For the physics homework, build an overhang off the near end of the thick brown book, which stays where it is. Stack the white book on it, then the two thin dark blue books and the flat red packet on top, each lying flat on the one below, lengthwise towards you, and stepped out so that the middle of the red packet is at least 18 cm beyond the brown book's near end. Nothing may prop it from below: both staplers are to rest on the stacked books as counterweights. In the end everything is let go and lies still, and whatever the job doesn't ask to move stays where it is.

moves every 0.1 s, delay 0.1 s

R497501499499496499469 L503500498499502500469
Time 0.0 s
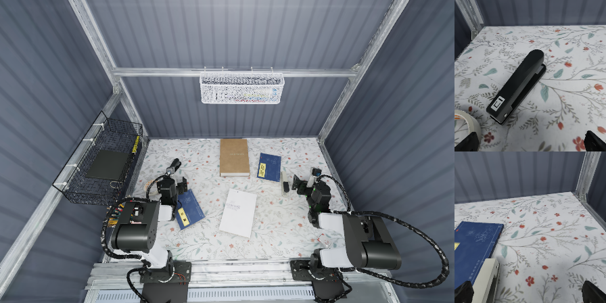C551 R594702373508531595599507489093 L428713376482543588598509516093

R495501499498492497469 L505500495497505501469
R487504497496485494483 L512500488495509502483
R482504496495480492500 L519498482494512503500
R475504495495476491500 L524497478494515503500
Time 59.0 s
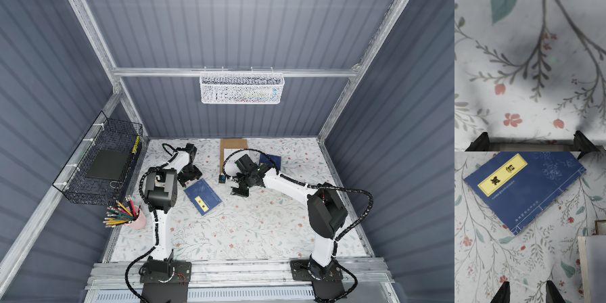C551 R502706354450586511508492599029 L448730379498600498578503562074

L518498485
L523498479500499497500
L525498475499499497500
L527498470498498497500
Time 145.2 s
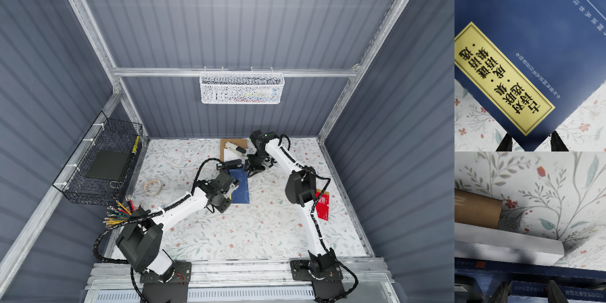C551 R524711381461591484532497405033 L494708340522594524572501430034

R477484468492494508500 L531489534516499486500
R478486467491495507500 L530486534516499486500
R482487474493496506500 L524490526512500489500
R486489481496496504500 L518496518509500492500
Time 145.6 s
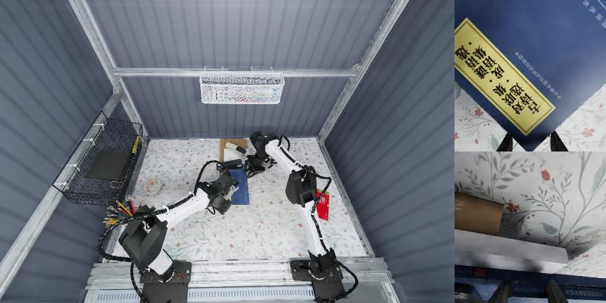C551 R524712381461591485533498405033 L494712340522595523572501431033

R492491490499498502500 L512501509504500495500
R498494499502499500500 L505505500500501498500
R504496505503500499511 L500504495498501499514
R509498511504501497511 L495503489497501501507
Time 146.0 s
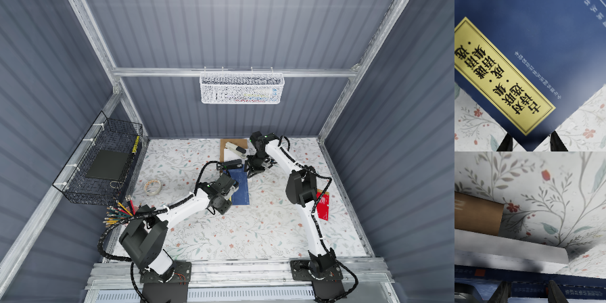C551 R524712381461591485533498406035 L494712340522595524572501431035

R509498511504501497507 L495504489496501501500
R509494513505501498513 L494501487496501501509
R508494511504501497512 L493497487496501501512
R507488509503501497506 L494488488496501501507
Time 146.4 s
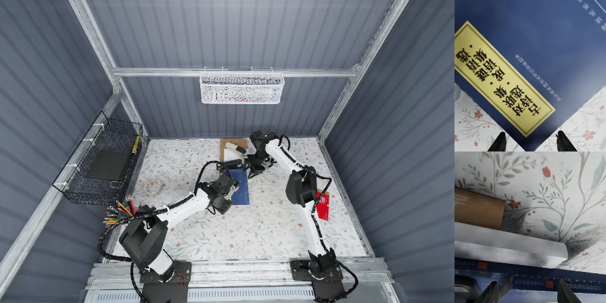C551 R524711381461591485533499406052 L494712341522595524572501431048

R507484508502501497500 L495480489497501500500
R506490505 L497480493
R507498501499501497500 L498481496499502499500
R507504499497501497500 L498487496499503499500
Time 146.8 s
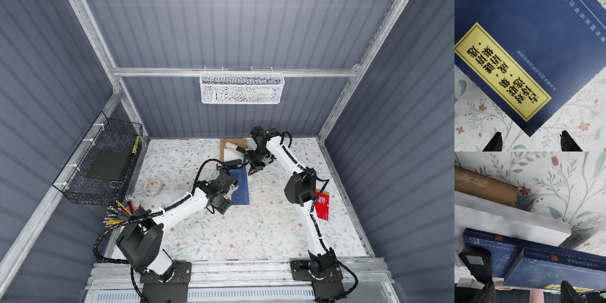C551 R523704383460591488533502406055 L494707340522595524572501431051

R506505501498502497500 L497490495499503499500
R504504503 L497492495499503499500
R504504504 L498493495
R505504506 L499494495
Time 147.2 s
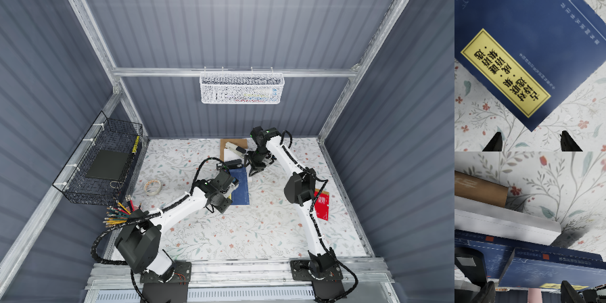C551 R524704381461591485533499406055 L493706340523594525571501430051

R505504506 L499495495
R505504506 L499495495
R503504506 L499495495
R503504505 L499495496
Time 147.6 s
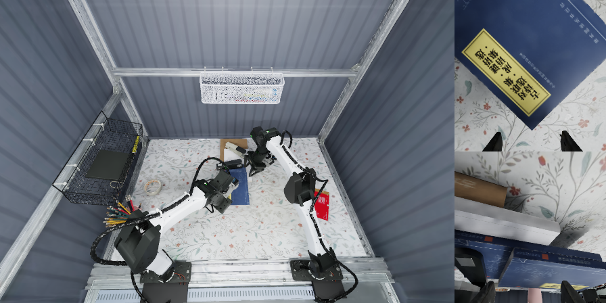C551 R524704381461591485533498406055 L493705340522594525571502430051

R503504505 L500497496
R502502504 L501499497
R502501504 L501500498
R501501503
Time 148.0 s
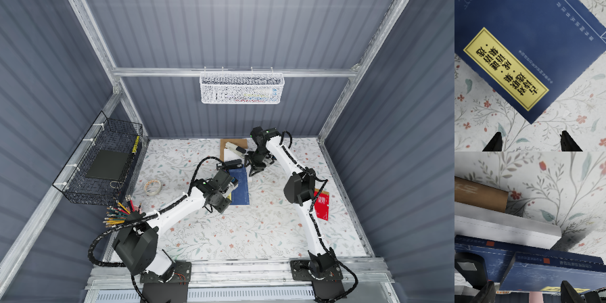C551 R524705382462591485532498405055 L493704339523594524570501429051

hold
hold
hold
hold
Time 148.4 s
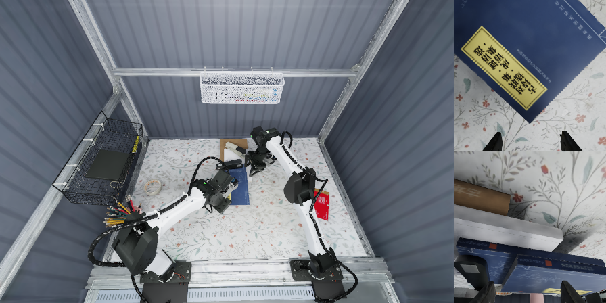C551 R525706383462592486532499405055 L493704339524594523570500429051

hold
R508501497502496498538 L498501504
R516502494504493496538 L495501507
R530503489506490494520 L492502510
R539493488511488494500 L491503511
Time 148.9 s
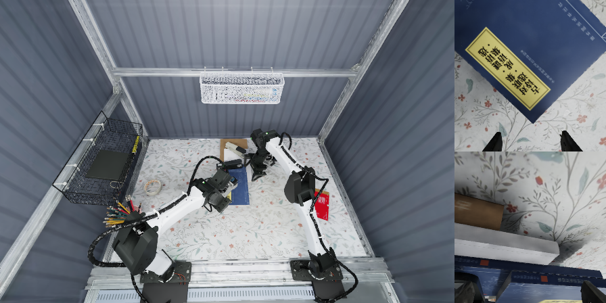C551 R527711381466592482534494406092 L492704340524594524571500429051

R543483492516486495500 L492504511
R530478499516488498500 L495504508
R529483499515487497500 L496505508
R532492495513486495500 L495507508
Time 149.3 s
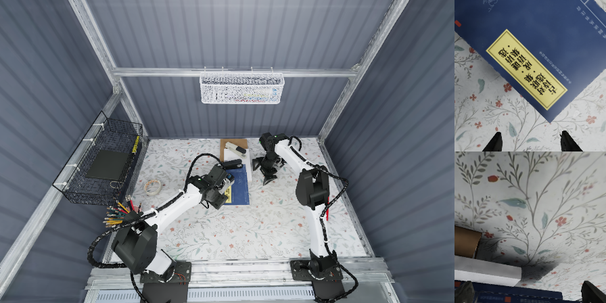C551 R540711377473595486542499409092 L489703343524594525571500430051

R541497487511485493500 L493508510
R532492492511488495500 L495508508
R534490495512488495500 L495507509
R535490494513487495500 L495507509
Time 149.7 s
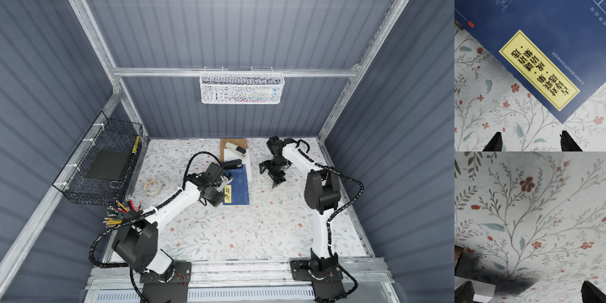C551 R550713373480597489551501414092 L487703346524594525571500430051

R541494488512486494500 L493508511
R532492492511488495500 L495508508
R533492494511488494500 L496508508
R534494494512486494500 L495508509
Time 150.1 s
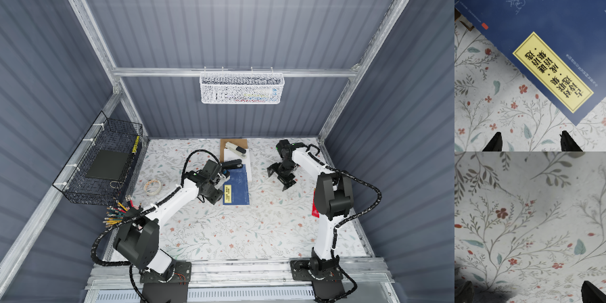C551 R562714370485599494559504419092 L484703349524594525571501430051

R541497488511485493500 L493508511
R532494492510488494500 L494508508
R534494494511488493500 L495508508
R535495494512487493500 L495508508
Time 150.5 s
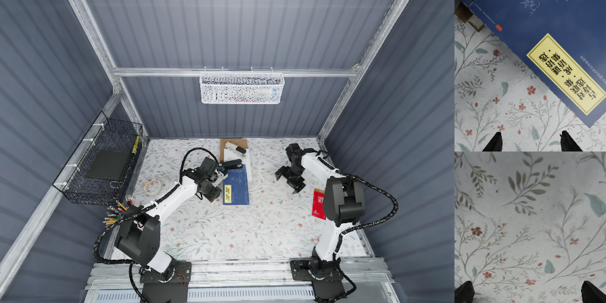C551 R573715366491600499566505425092 L482703352524594525571501430051

R540498488511485492500 L494508510
R532495493510488494500 L495509508
R534495495511487493500 L495509507
R535496494511486492500 L494509508
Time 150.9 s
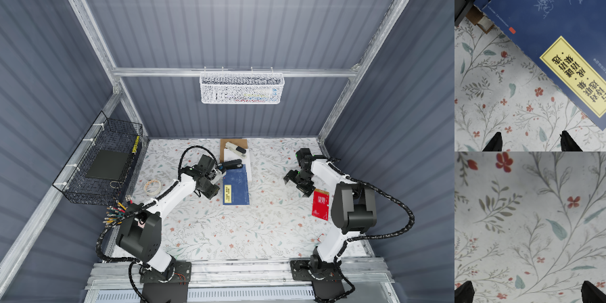C551 R584716362496600505573506432092 L480704355524594525571501430051

R540499489511485491500 L493508510
R532496493510488492500 L495508507
R533496495510487492500 L495509506
R534497495511485492500 L494509506497501500500
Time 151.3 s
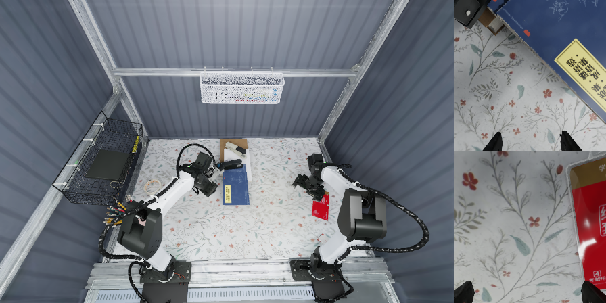C551 R595718358501599510579505439092 L478704358524594526571501430051

R538499492511484491500 L493510509497501500500
R532497494510487492500 L494509507497501500500
R527495498510487492500 L496509505497501501500
R522495500510487492500 L497509503497501501500
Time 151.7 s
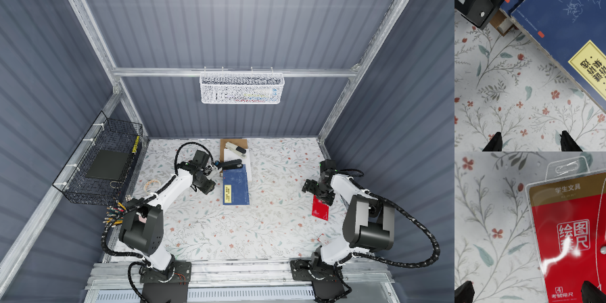C551 R606719354505598517585504447092 L475704361524594526571501430051

R520496498509488493500 L497509503497501500500
R519496498508490494500 L496510503497501500500
R516495500507491494500 L497510502497501500500
R511494502507492495500 L498510502497501500500
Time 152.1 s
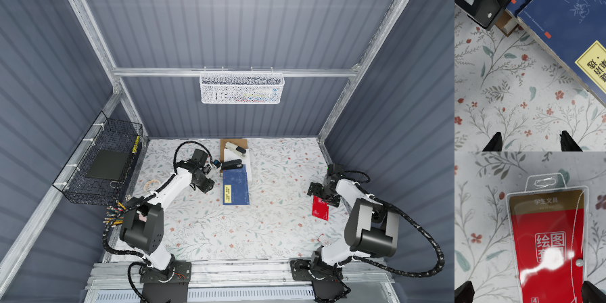C551 R612720352508597521589502454092 L474704362524594526571501429051

R507494502506493496500 L500509501497501500500
R506494501507494496500 L499509502497500500500
R507494501507494496500 L498509502497500500500
R507494500507493496500 L497509502497500500500
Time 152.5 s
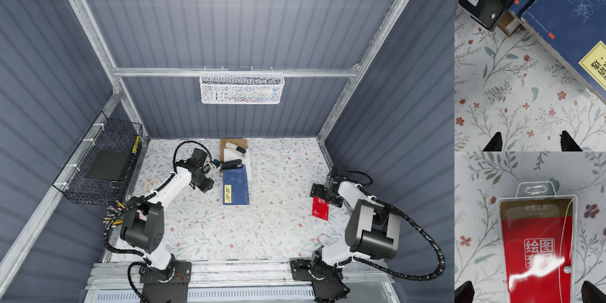C551 R615721352510597524591501458092 L474704363524593526571501429051

R508494501507493496500 L498509502497500500500
R505494502506494497500 L499509501497501500500
R501493503506496498500 L500510500496501500500
R499493504505497499500 L500510499496501500500
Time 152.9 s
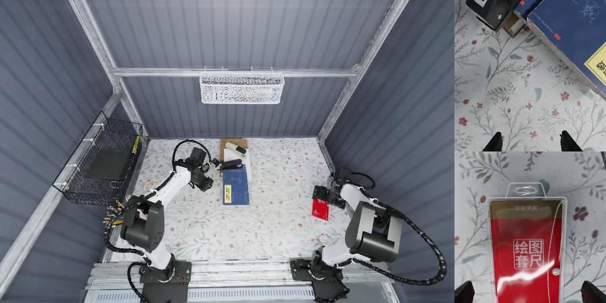C551 R618721351512596526592499462092 L473704364524593526571501429051

R498493504505497499500 L500510498496500500500
R498493503505497499500 L501509498497500500500
R499493503505498499500 L501509498497500500500
R499494502504498499500 L501508498
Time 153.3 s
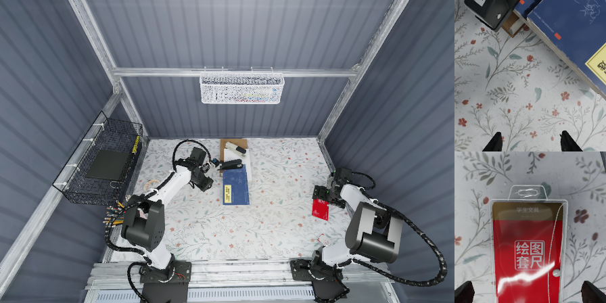C551 R618720351512595528593499463092 L473705364525594525571500429051

R500497502 L500506498
L500503498
L500502499
hold
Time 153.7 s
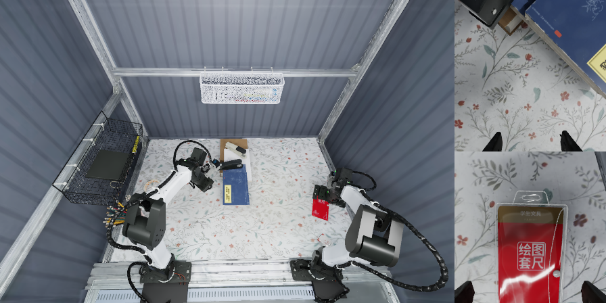C551 R617719352512594531594500465092 L473706364525594523570499429051

L500502499
L500502499
L500502499
L500502499
L499502499
L500502499
L500502499
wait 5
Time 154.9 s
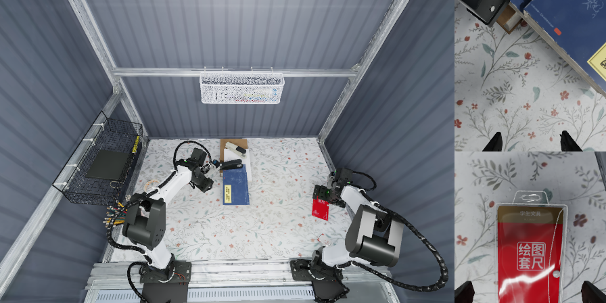C551 R617719352512594531594500465092 L473706364525594523570499429051

hold
R501507500
R502513499500502500500
R501512500
R501514501
R502513503
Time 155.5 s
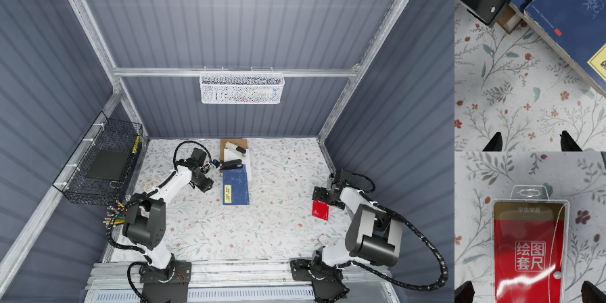C551 R617721351512594531593500464092 L473706364525594523570499429051

R501514503
R501514502
R501512502
R502509502
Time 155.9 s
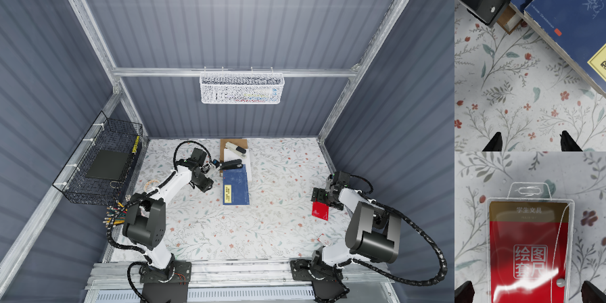C551 R617725351512594531593500464092 L473706364525594523570499429051

R501509502
R501510502
R501509502
R500507501
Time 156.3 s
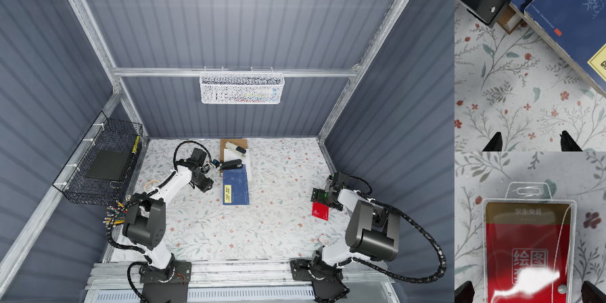C551 R618727351512594532593500464092 L473706364525594523570499429051

R501505501
R500504501
R500504500
R500504500
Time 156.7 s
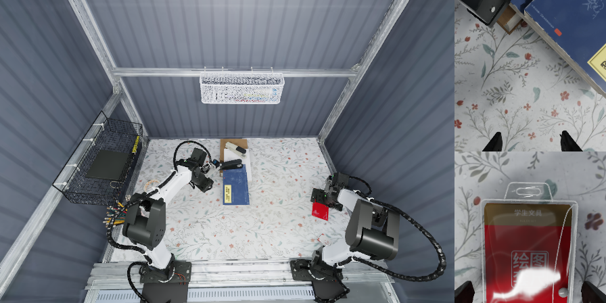C551 R618727352512594532593500464092 L473706364525594523570499429051

R500504500
R500503500
hold
hold
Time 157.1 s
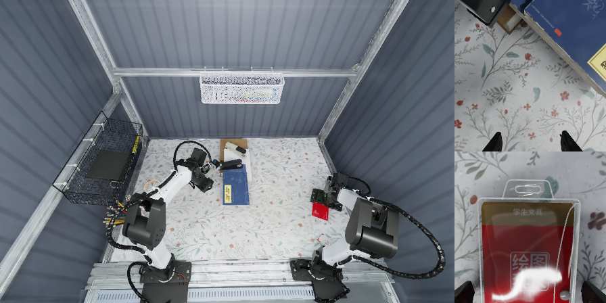C551 R618728351512594531593500463092 L473706364525594523570499429051

hold
R500503500
R500506500
R500507500
R499508500
R500508500
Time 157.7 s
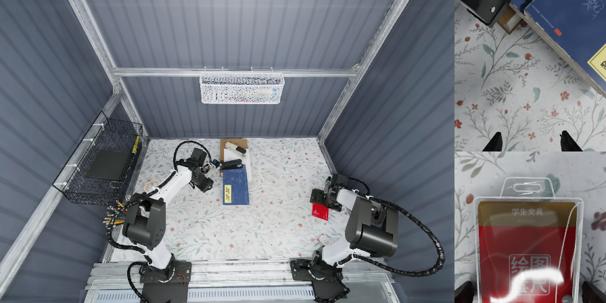C551 R618730352512594531593500463092 L473706364525594523570499429051

R499510499
R500500500500500500500
R500500500500500500500
hold
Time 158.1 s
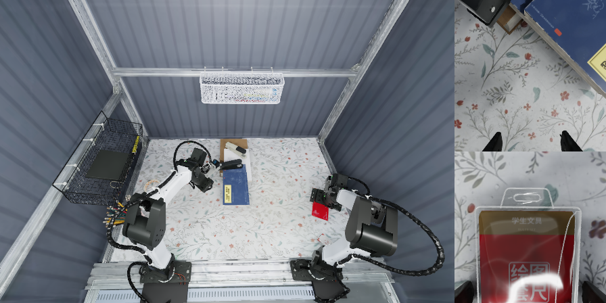C551 R619730353513593533593500463092 L473706364525594523570499429051

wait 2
R499500499
R499500499499500500495
R499500499499500500495
R499500499499500500494
R500499499499500500494
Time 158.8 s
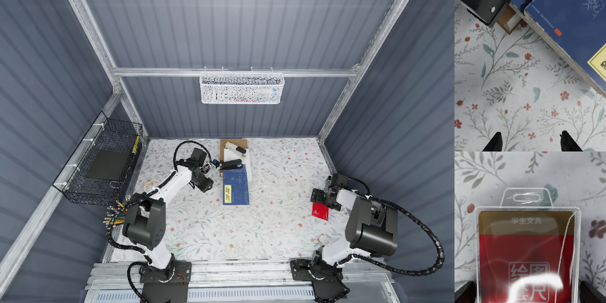C551 R619730353513593533593500463087 L473706364525594523570499429051

R500499499499500500494
R500500499499500500494
R500500499500500500494
R500499499500500500494
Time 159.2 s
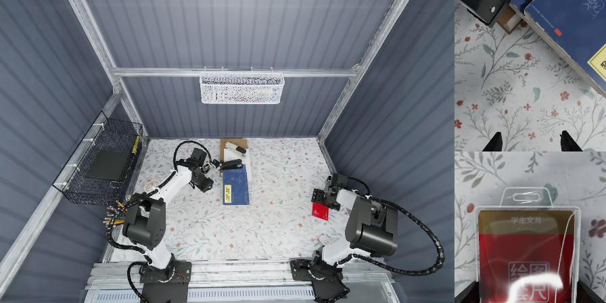C551 R619730353513593533593500463079 L473706364525594523570499429051

R500499499500500500494
R500500499500500500494
R500500499500500500495
R500500499500500500507
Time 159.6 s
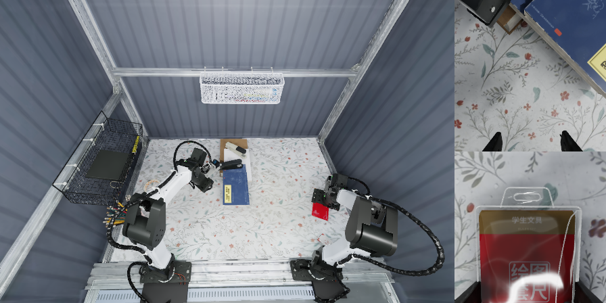C551 R619730353513593533593500463076 L473706364525594523570499429051

R499496500
R499492499
R500481500
R501470500
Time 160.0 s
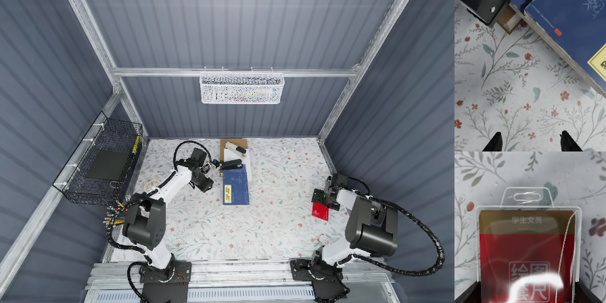C551 R618729352513594532593500463076 L473706364525594523570499429051

R502456504
R503447507503500499500
R502459506503500499500
R501477502
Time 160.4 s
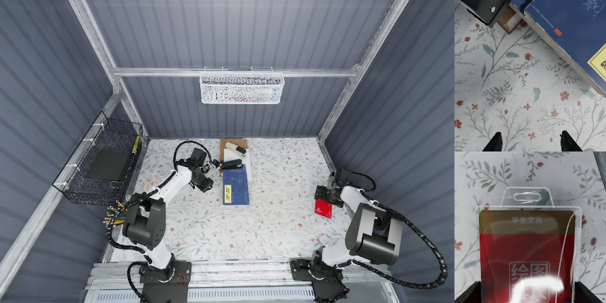C551 R618719353513594532593500463076 L473706364525594523570499429051

R499492499
R500495501
R501493504
R502492506503500499500
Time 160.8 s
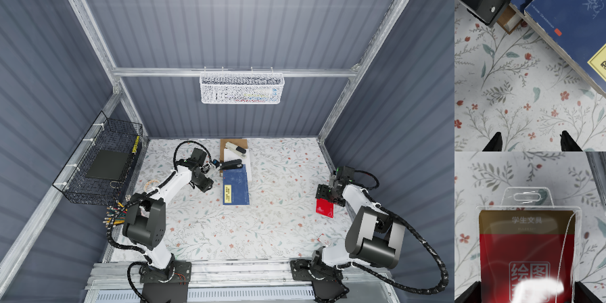C551 R618716351512595530593500463076 L473706364525594523570499429051

R503492506504500499500
R502492507504500499500
R502493506503500499500
R502494506503500499500
R502496505
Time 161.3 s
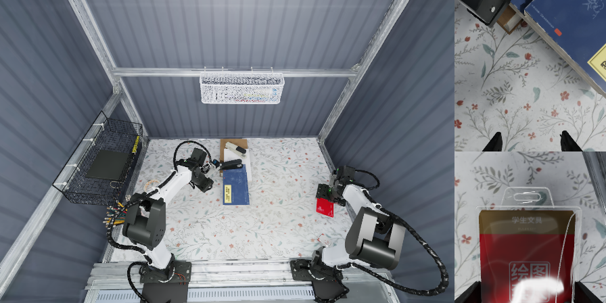C551 R618715352512594531593500463076 L473706364525594523570499429051

R501498503
R501499502
hold
hold
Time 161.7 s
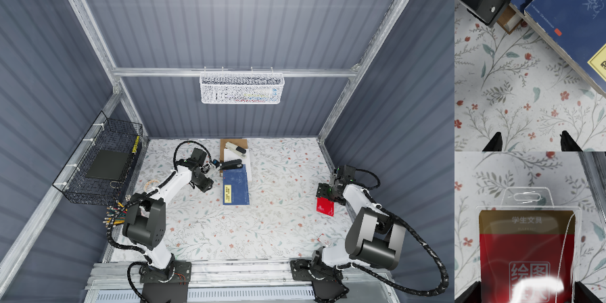C551 R618715352513594532593500463076 L473706364525594523570499429051

hold
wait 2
R489499499500498500500
R477497498500496500500
R465496495499496500500
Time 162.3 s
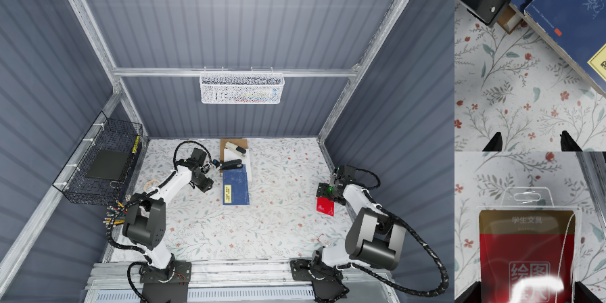C551 R618714353513593534593500463076 L473706364525594523570499429051

R455499491497495500500
R456505485495497501500
R458508481493498501500
R459508481493500500500
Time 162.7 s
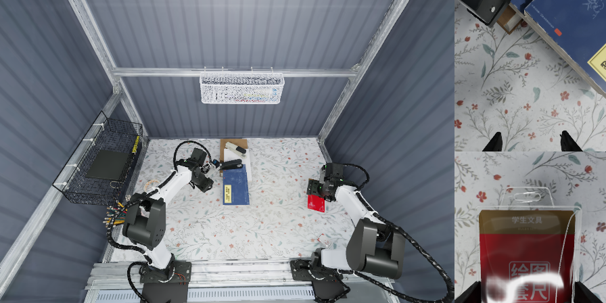C551 R604709355510591539596502471076 L473706364525594523570499429051

R461507482493500500500
R461507481493500499500
R463507481493500499500
R465506482494501498500
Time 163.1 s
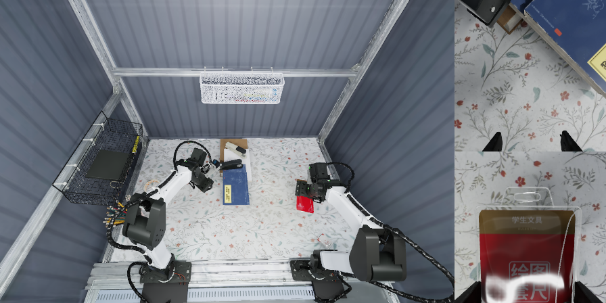C551 R589708354507592538597503476076 L473706364525594523570499429051

R465504484495501498500
R465501487495501498500
R466499490496501497500
R466498492497501497500
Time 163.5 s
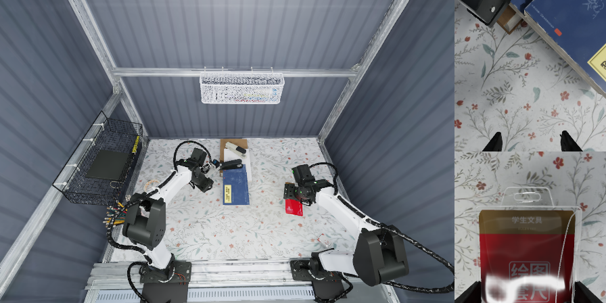C551 R575707350504593537598503481076 L473706364525594523570499429051

R466501491496501496500
R468504490495501496500
R468504490495501496500
R468503491496501495500
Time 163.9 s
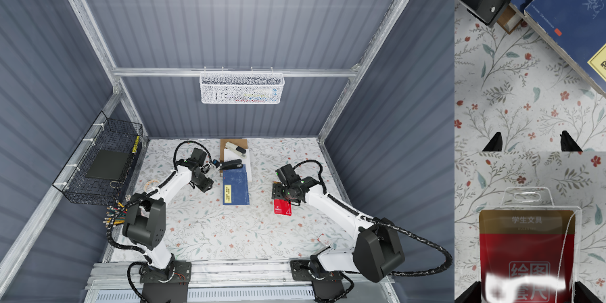C551 R560704350502593537599504485076 L473706364525594523570499429051

R469503491496500495500
R468503492496500495500
R468504492496500494500
R469504492497500494500
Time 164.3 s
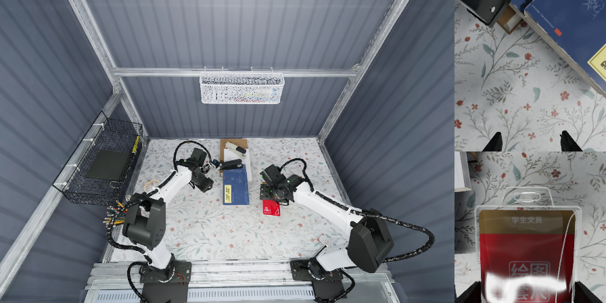C551 R546702348500593536599505489076 L473706364525594523570499429051

R468505492497499494500
R469505492497499493500
R470505493497499493500
R469506493498499493500
